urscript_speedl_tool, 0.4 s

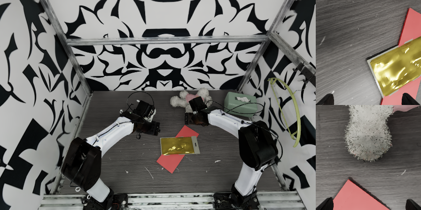R 211 797 532, -3 89 46, 100 4 -2, 81. L -32 749 440, 36 88 31, 91 -26 -33, 71. Camera 883, 0 77 63, 100 1 0

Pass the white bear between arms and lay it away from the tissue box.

speedl(in_tool([0.053, -0.022, 0.037, -0.15, 0.29, 0.05]), a=5) # right
rq_move(0) # right
speedl(in_tool([0.119, -0.040, -0.030, -0.11, 0.44, 0.73]), a=5) # left
rq_move(8) # left
